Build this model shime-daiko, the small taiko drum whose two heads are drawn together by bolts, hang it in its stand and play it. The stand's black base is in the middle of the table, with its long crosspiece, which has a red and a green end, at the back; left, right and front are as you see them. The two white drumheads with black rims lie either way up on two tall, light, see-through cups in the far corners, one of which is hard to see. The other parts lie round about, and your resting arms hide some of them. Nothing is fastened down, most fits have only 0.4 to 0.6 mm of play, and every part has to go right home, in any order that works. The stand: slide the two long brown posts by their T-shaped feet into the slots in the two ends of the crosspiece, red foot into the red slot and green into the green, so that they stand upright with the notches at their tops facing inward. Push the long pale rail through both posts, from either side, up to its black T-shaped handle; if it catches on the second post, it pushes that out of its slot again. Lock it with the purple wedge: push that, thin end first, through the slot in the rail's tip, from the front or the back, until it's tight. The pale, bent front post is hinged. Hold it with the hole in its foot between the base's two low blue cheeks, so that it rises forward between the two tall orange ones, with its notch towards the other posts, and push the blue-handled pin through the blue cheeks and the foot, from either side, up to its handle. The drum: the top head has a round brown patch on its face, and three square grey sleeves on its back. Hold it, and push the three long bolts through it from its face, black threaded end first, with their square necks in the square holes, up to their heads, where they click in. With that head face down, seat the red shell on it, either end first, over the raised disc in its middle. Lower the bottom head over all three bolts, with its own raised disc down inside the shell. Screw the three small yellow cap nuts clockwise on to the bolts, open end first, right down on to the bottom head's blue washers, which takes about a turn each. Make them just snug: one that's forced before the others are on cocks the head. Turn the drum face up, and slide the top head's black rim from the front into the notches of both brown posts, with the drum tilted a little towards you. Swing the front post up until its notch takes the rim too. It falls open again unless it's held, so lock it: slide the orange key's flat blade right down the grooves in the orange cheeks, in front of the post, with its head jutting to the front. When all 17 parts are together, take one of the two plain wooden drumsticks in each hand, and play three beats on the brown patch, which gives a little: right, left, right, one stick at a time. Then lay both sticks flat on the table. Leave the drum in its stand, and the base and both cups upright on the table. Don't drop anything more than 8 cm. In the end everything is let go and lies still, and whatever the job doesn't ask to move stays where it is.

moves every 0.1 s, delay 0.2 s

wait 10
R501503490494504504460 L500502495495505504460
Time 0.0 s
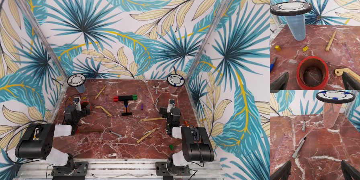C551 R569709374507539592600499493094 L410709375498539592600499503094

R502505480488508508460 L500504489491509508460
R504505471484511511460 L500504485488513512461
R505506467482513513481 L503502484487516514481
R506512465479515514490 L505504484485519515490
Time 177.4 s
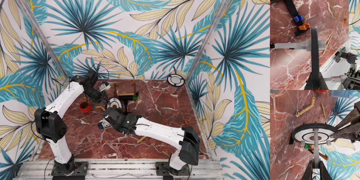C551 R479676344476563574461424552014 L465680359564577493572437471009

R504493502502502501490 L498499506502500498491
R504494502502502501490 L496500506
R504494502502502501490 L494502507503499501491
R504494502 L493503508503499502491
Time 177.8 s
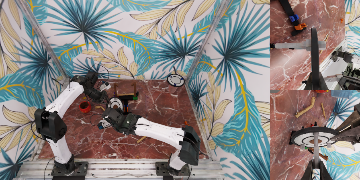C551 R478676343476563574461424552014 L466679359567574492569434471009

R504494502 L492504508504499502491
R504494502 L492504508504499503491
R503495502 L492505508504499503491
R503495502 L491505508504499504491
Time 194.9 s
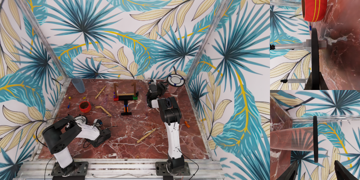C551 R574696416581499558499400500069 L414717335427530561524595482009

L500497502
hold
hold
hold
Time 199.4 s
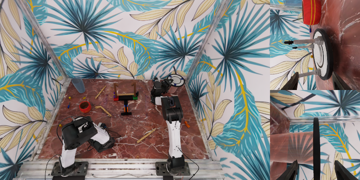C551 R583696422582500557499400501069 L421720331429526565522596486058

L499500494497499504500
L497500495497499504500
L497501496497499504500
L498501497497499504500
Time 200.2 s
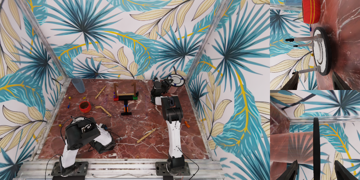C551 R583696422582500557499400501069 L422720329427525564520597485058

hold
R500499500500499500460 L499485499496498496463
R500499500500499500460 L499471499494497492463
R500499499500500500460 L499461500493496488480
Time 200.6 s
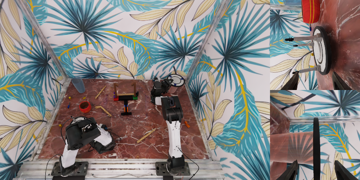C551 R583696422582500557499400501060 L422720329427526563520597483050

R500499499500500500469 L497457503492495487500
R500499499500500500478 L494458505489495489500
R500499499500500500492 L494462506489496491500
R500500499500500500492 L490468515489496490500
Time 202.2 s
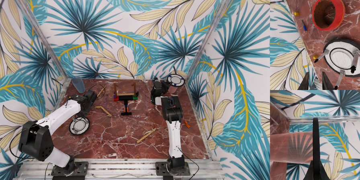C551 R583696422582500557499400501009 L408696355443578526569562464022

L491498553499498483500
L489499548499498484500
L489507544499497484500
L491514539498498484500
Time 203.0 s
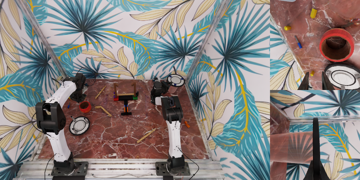C551 R583696422582500557499400501009 L400703379467594509587534465022

L500510515504498492500
L498512515504498493500
L497510516505498494500
L497506517506498495500
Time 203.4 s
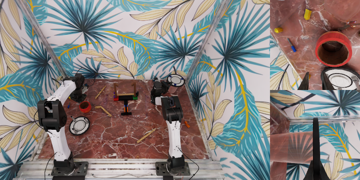C551 R583696422582500557499400501009 L401707379475597504590525465022

L497505517506498496500
L496506518506498496500
L496505519507498496500
L495502519508498497500
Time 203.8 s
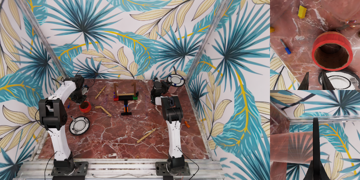C551 R583696422582500557499400501009 L401711379479598501592520465022

L496499520509499498500
L496497520509499498500
L496497519508499499500
L495497519508499499500
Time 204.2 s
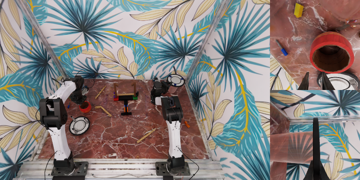C551 R583696422582500557499400501009 L401713378481598499592517466022

L495496519509499499500
L495496517508499500500
L497496514507500500500
L499496510505500500500
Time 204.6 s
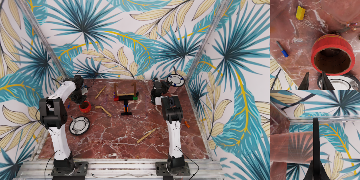C551 R583696422582500557499400501009 L401713380482598501593517467022

L500497506
L500497502
L500498500
L500498499
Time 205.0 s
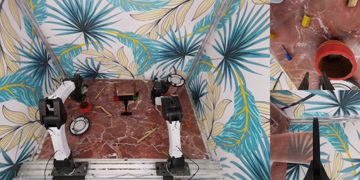C551 R583696422582500557499400501009 L400713383482598506593519468022

L500498499
L500498499
L500498499
L500498499
L500498499
L500498499
L500498499
L500498499
L500498499
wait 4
R500492500 L498509499500499500500
R500484500 L496520499500498500500
R500478500 L496529498
R500472500 L496535498
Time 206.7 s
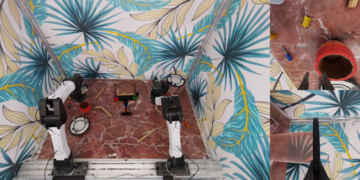C551 R583696422582500557499400502009 L400713383482598506593519469022

R500473501504500500492 L497528501
R500470501505500501492 L499521502
R500469502506499501492 L499517501
R499467502506499501492 L500517498
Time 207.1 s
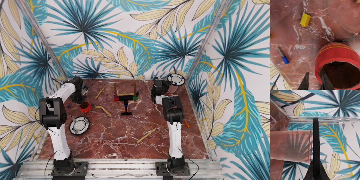C551 R583693422582502557498400506009 L399718383482598507593519470022

R499469502507499501492 L500517496497499500500
R499470502507500501492 L500518496497499500500
R499472503507500501492 L500516496496500500500
R499472503507500501492 L500513497497500500500
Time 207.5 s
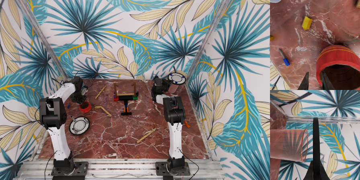C551 R583689421582503557498400508009 L399719384482598508593520470022

R499469504508499501492 L500508498
R499465504509499501492 L500503499
R499464504510499501492
R499467504510500501492
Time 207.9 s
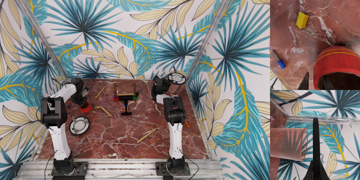C551 R583689421582504557498400510009 L399722383482598506593519469022

R499471505509500501492
R499473505509500501492
R499475504509499501492
R499475504509499501492
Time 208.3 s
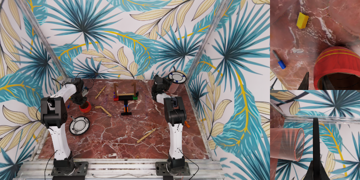C551 R583686421582503557498400509009 L399722383482598506593519470022

R499477503508500501492
R499481502507500501492
R500487501505500501492
R500495500
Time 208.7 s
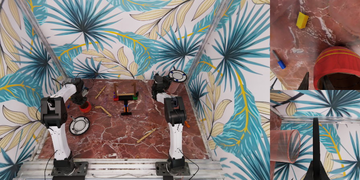C551 R583682422582501557498400505009 L399722383482598506593519470022

hold
R500503500
R500503500
R500503500
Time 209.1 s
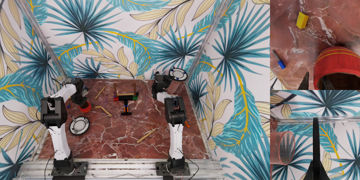C551 R583679422582500557499400501009 L399722383482598506593519470022

R500503500
R500503500
R500503500
R500503500
R500503500
R500503500
R500503500
R500503500
R500503500
R500503500
R500503500
R500503500
R500503500 L500499499500500500477
R500502500 L500499499500500500477
R500502500 L500499500500500500489
R500502500 L500499500500500500489
R500502500 L500499500500500500489
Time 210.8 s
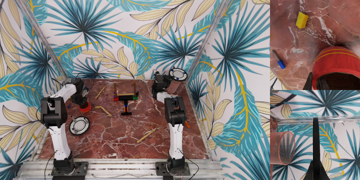C551 R583679422582500557499400501009 L399722383482598506593519469011

R500502500
R500502500
R500502500
R501502500
R500502500
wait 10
R491502489500494500492 L500484501
R482502477500487500492 L500469500
R477498471501484500492 L500460501
R471480471506481501492 L501454493502497501490
R469466474512479503492 L503452482501494501490
R472467474512480503492 L504452475501492500490
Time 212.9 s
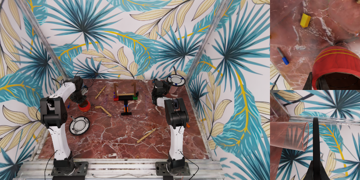C551 R580688414577505564497401512009 L399717383482598505593518469011

R472472473510480503492 L504449473502491501490
R471477472509479502492 L504449472503490501490
R471480473508480502492 L504453472502490501490
R470479472509479502492 L502459466502490501490
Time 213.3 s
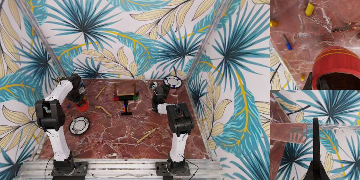C551 R572685405563505577497400508009 L399707377482598502596518476011

R469478472509479502492 L501465461501489501490
R470478472508480502492 L499470459501490501490
R469478471508479503492 L497478455500489501490
R469478470508479503492 L495485453500489501490
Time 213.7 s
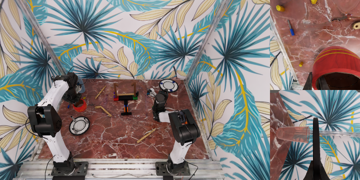C551 R565685394548506588497400508009 L400696368482598502597518486011

R471481471508480502492 L495490455500490501490
R470482471508479502492 L493492455501489501490
R468483470507479502492 L492493455501489501490
R469483470507480502492 L492495457501490501490
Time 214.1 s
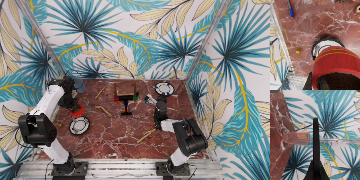C551 R557684384531506595497400507009 L399692354482598499598518495011

R468482469507479503492 L494502473502493501490
R467485468506478502492 L497509486501496501490
R470488470505480502492 L498514496
R467491470504479501492 L498516501
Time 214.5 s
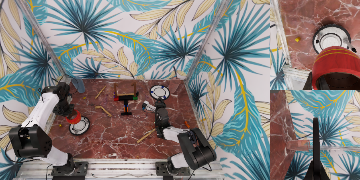C551 R549683374512504599497400504009 L398692342482598497598518503011

R464495470503479501492 L498517503503499502490
R466497471502480500492 L498516504503499502490
R463498473502479500492 L498509504503499501490
R461498475502479500492 L498503505504499501490
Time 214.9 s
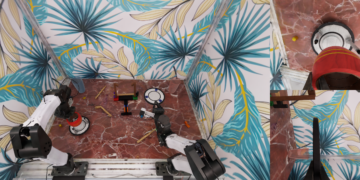C551 R540682365493502600498400502009 L398698341482598496598518504011

R463499478502481500492 L498500504503499501490
R460501481502480500492 L498500502
R458501483503480501492
R460500485503481501492
